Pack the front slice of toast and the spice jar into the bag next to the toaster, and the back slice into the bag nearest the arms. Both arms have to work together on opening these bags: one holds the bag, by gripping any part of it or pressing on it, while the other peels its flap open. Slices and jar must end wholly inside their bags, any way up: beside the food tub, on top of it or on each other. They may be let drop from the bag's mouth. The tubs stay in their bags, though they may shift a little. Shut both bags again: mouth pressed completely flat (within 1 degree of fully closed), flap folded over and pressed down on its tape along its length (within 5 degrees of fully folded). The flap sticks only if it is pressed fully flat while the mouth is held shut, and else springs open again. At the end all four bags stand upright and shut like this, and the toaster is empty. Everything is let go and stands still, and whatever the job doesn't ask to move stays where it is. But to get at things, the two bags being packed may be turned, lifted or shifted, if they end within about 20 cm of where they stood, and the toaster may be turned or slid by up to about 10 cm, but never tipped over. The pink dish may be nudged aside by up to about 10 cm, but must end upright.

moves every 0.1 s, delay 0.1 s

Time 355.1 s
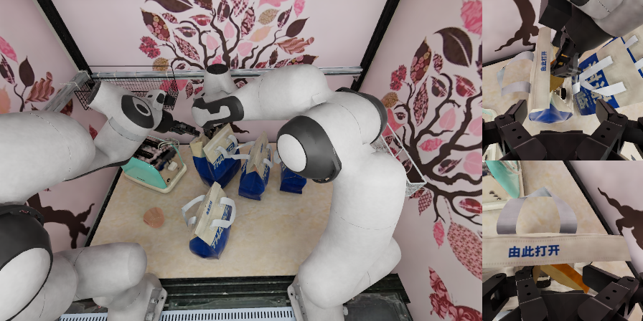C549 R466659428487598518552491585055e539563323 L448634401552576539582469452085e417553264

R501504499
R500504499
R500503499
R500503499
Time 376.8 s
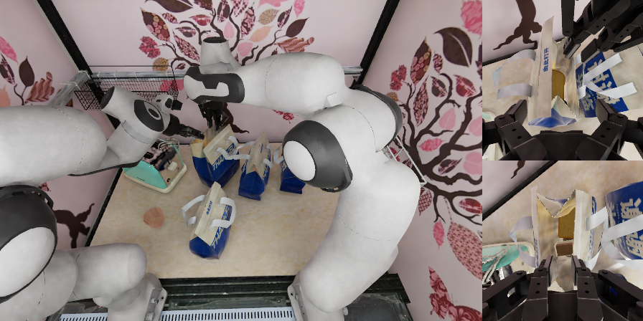C549 R467640418487599504585513449024e540559316 L451641404550578539583471451085e416552271

R496486488507500505500 L503497507
R497488488506500504500 L503497507
R499490489505500503500 L503497507
R501492489503500502500 L503497507
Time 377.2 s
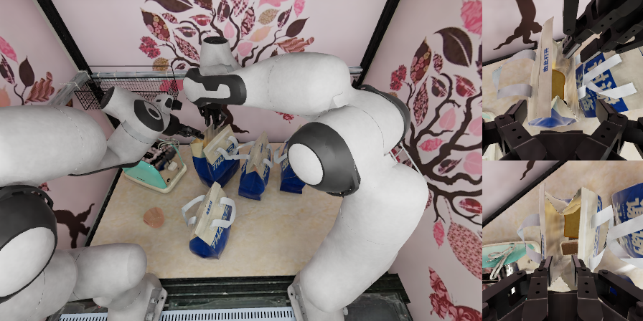C549 R465638417484598508585518450024e541558314 L451641404550577539583471452085e416552271

R501493490503501502500 L503498506
R501494491503501502500 L502499505
R501494492502501502500 L500499503
R501493491 L500499501
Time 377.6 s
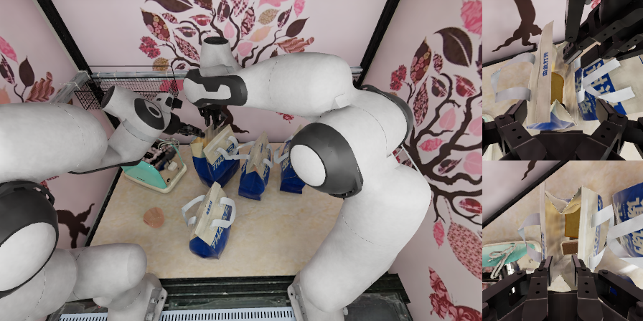C549 R465639417484598509585518450024e542558313 L452640405551577539582469452085e416552272

R501493492
R501493492
R501493492
R501493492
R501493492
R501494492
R501495493
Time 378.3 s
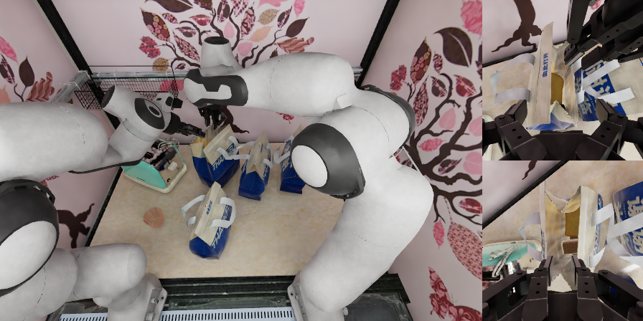C549 R465637416483598509585520450024e542557312 L452640406551576539582469452085e416552272

R501498496
R501500498
hold
hold
